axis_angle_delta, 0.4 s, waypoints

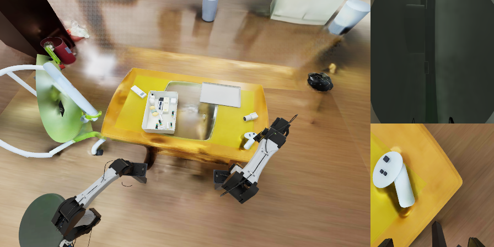R 154 -448 636, 25 -34 -91, -79 -62 2, 64. L -328 675 312, -2 98 -20, -21 19 96, 30. Camera -198 -32 1433, 48 2 -88, 8 -100 2

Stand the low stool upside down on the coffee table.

right position: 0.0 0.0 0.0; rotation: -0.50 -0.32 0.81 0.1; gripper: 6.5
left position: -0.6 0.5 3.7; rotation: 0.65 0.60 -0.48 3.7; gripper: 0.0
